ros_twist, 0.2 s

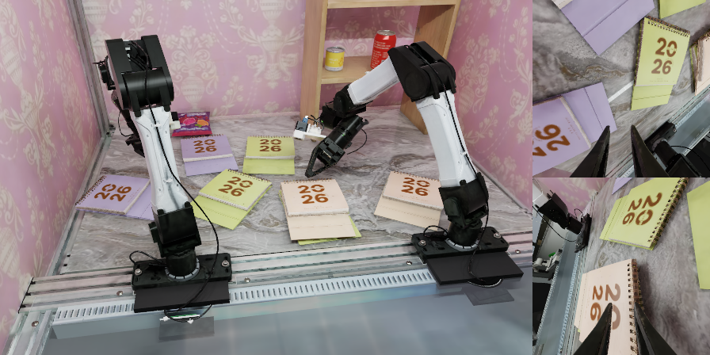R 274 -28 56, -42 71 -56, 78 -3 -63, 29. L 298 352 108, -11 -36 -93, -49 -79 37, 28. Camera -635 224 657, 83 -12 -55, -14 -99 0

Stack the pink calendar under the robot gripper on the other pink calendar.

right_twist: {linear: {x: 0.001, y: 0.002, z: 0.002}, angular: {x: 0.00, y: 0.00, z: 0.00}}
right_gripper: {position: 0.029}
left_twist: {linear: {x: 0.000, y: 0.000, z: 0.000}, angular: {x: 0.00, y: 0.00, z: 0.00}}
left_gripper: {position: 0.029}
